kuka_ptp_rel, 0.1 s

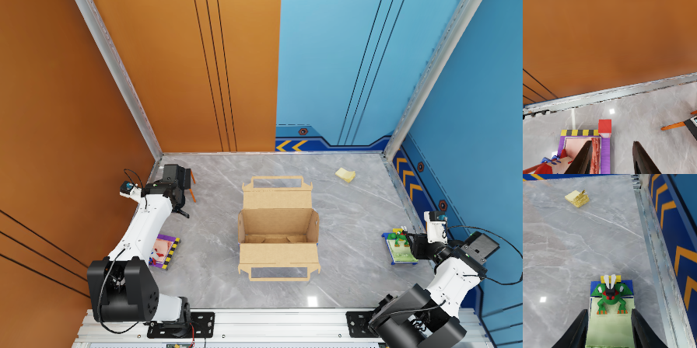R joints -56 57 37 -35 -41 -41, 226 -445 135, 78 1 -62, -3 -100 -4, 42. L joints 0 81 68 -57 -50 -66, 292 440 202, 21 76 -61, 97 -25 2, 37. Camera -135 49 875, 65 1 -76, 0 -100 -1

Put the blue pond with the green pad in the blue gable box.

R: GRIP(43.3)
L: PTP_REL {A1 -0.04, A2 0.15, A3 0.10, A4 -0.16, A5 -0.20, A6 -0.10}
L: GRIP(38.1)
